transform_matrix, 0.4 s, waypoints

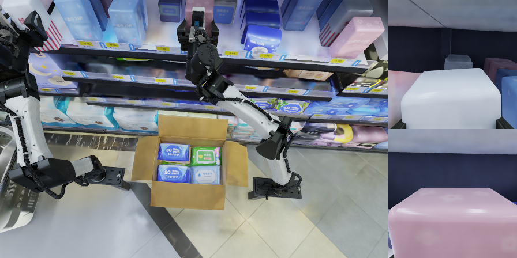R 413 -7 511, 98 0 22, -1 -100 2, 75. L 367 509 532, 98 8 18, 7 -100 6, 71. Camera -149 -21 966, 39 1 -92, 7 -100 2
right matrix: -0.216 -0.007 0.976 0.413 0.024 -1.000 -0.002 -0.007 0.976 0.023 0.216 0.511; gripper: 0.075
left matrix: -0.187 0.067 0.980 0.367 0.044 -0.996 0.077 0.509 0.981 0.057 0.184 0.532; gripper: 0.071

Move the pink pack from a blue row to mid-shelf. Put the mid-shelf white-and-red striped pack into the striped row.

right matrix: -0.183 -0.005 0.983 0.414 0.022 -1.000 -0.001 0.001 0.983 0.022 0.183 0.493; gripper: 0.064
left matrix: -0.295 0.035 0.955 0.403 0.000 -0.999 0.037 0.507 0.956 0.010 0.294 0.558; gripper: 0.060
